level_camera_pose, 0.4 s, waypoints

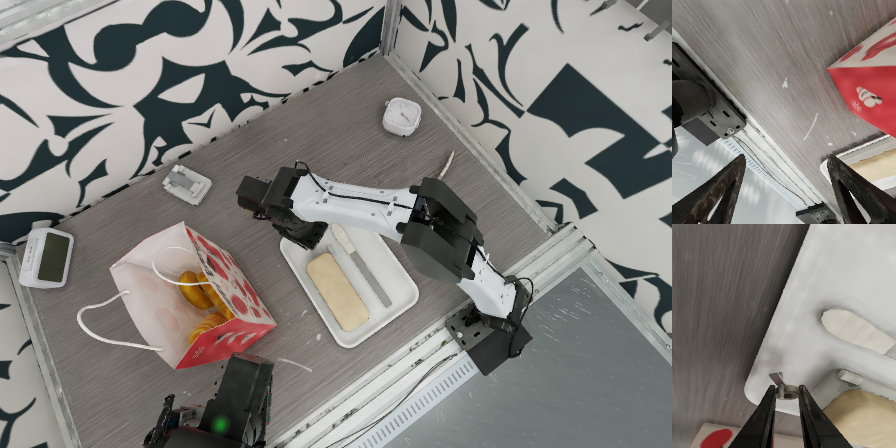R -80 704 204, 2 100 0, 85 -2 -52, 24. L -144 609 -131, -4 100 -1, 1 1 100, 83. Camera 747, -1 95 32, 100 1 0
R480676301502600500585498448024 L464652217496600499501501600083

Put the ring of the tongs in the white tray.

R480681300502600499585498447017 L464652217496600499501501600084
